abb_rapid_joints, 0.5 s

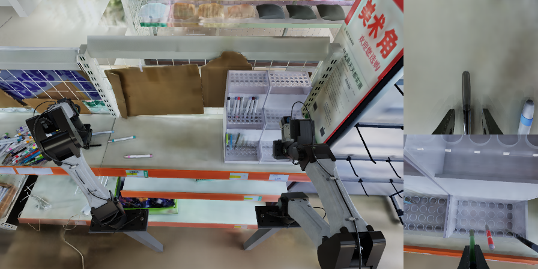R joints 2 46 38 -48 -1 1, 222 -300 141, 56 4 -83, 3 -100 -2, 7. L joints 29 120 83 -51 -5 -65, 334 512 16, -1 9 -100, 100 7 -1, 32. Camera -195 -2 888, 54 0 -84, -2 -100 -1
T_ROB_R: MoveAbsJ [1.6,45.6,37.9,-48.3,-1.2,0.8], vmax, fine, tool0;
T_ROB_R: g_MoveTo 6.8;
T_ROB_L: MoveAbsJ [29.1,119.8,82.6,-51.2,-4.8,-64.5], vmax, fine, tool0;
T_ROB_L: g_MoveTo 31.9;

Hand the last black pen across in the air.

T_ROB_R: MoveAbsJ [2.0,45.9,36.7,-47.3,-0.9,1.1], vmax, fine, tool0;
T_ROB_R: g_MoveTo 0.0;
T_ROB_L: MoveAbsJ [29.2,119.8,81.9,-51.0,-4.4,-64.3], vmax, fine, tool0;
T_ROB_L: g_MoveTo 0.0;
